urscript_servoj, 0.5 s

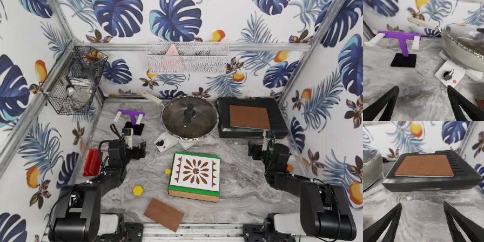R joints -5 79 21 35 -8 1, 373 -322 114, 92 4 -39, 2 -100 -6, 79. L joints 3 77 24 27 10 -2, 371 271 113, 88 -18 -45, -15 -98 11, 88. Camera -122 54 902, 62 0 -78, 0 -100 1
servoj([-0.0922, 1.3823, 0.3703, 0.6173, -0.1406, 0.0120]) # right
rq_move(41) # right
servoj([0.0533, 1.3521, 0.4229, 0.4643, 0.1690, -0.0311]) # left
rq_move(16) # left

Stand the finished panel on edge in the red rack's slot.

servoj([-0.1605, 1.2259, 0.5321, 0.0264, -0.4626, -0.3938]) # right
rq_move(91) # right
servoj([0.2051, 1.3043, 0.6893, -0.2179, 0.6221, 0.0086]) # left
rq_move(37) # left
